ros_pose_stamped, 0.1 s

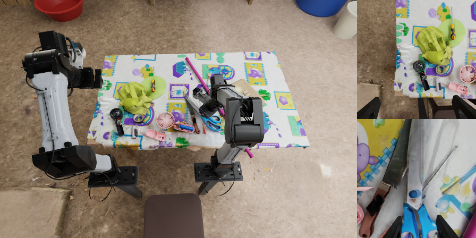R 290 -204 40, 19 17 -97, 65 -76 -1, 45. L 278 270 312, 47 -1 -88, -1 -100 1, 95. Camera -190 -35 885, 47 -3 -88, -5 -100 1
right_pose: {position: {x: 0.2898, y: -0.2039, z: 0.0395}, orientation: {x: -0.931, y: -0.343, z: -0.119, w: 0.049}}
right_gripper: {position: 0.0449}
left_pose: {position: {x: 0.2781, y: 0.2698, z: 0.3124}, orientation: {x: 0.970, y: -0.002, z: 0.241, w: 0.004}}
left_gripper: {position: 0.0946}

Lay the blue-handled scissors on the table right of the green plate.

right_pose: {position: {x: 0.2969, y: -0.1942, z: 0.0435}, orientation: {x: -0.918, y: -0.361, z: -0.150, w: 0.065}}
right_gripper: {position: 0.0461}
left_pose: {position: {x: 0.2780, y: 0.2697, z: 0.3124}, orientation: {x: 0.970, y: -0.002, z: 0.241, w: 0.004}}
